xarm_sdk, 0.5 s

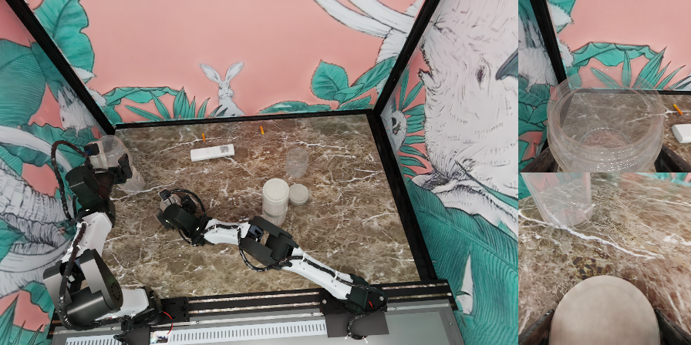R 359 289 14, 70 55 -45, 62 -78 0, 83. L 439 424 223, 96 6 -28, 7 -100 1, 82. Camera -82 -28 992, 49 -1 -87, -6 -100 -2
right.set_servo_cartesian([359.4, 288.9, 14.3, -179.8, -62.9, 38.3])
right.set_gripper_position(776)
left.set_servo_cartesian([438.7, 424.5, 223.1, 177.7, -73.8, 6.1])
left.set_gripper_position(769)

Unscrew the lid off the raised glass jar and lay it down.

right.set_servo_cartesian([363.4, 288.5, 1.9, -179.4, -63.5, 37.3])
right.set_gripper_position(638)
left.set_servo_cartesian([438.8, 424.5, 223.8, 177.8, -74.0, 6.0])
left.set_gripper_position(615)
